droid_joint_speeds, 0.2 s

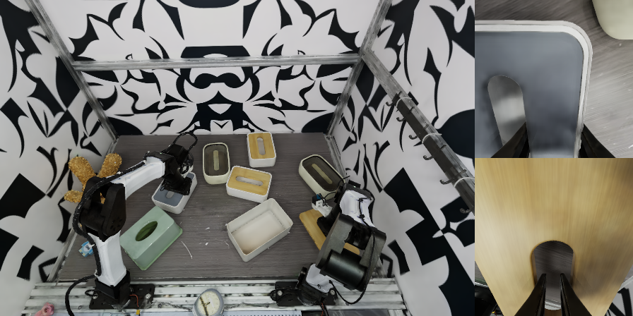R joints -31 84 51 -63 0 -51, 186 -413 51, -6 4 -100, 35 -93 -6, 19. L joints -23 114 86 -53 1 -1, 378 150 48, 13 -6 -99, -36 -93 1, 50. Camera -133 -87 888, 63 0 -77, -1 -100 -1

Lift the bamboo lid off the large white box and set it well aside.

[-0.01, 0.15, -0.24, 0.40, -0.01, -0.01, 0.68, 0.00, 0.00, 0.00, 0.00, 0.00, 0.00, 0.60]
